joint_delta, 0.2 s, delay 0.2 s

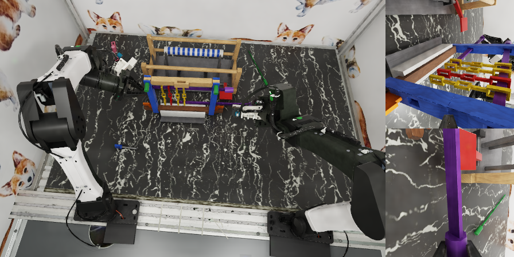R joints 25 90 46 -1 -1 -76, 382 -153 92, 65 28 -70, 73 3 69, 17. L joints 9 117 88 -74 62 22, 373 226 143, 7 -88 -47, -9 -48 88, 0. Camera -33 35 801, 40 3 -92, 8 -100 1

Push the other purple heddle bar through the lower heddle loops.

R523509506506521521483
